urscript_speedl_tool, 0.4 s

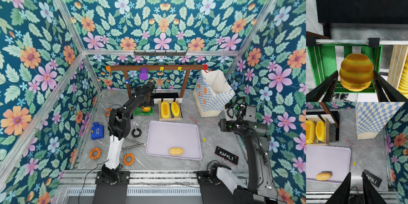R 406 644 358, 0 83 56, 100 1 0, 28. L -46 774 589, -1 95 31, 100 0 5, 75. Camera 901, 1 78 63, 100 -1 0

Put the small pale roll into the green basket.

speedl(in_tool([0.000, 0.000, 0.000, 0.00, 0.00, 0.00]), a=5) # right
rq_move(179) # right
speedl(in_tool([0.012, 0.007, -0.063, -0.04, 0.03, 0.00]), a=5) # left
rq_move(47) # left
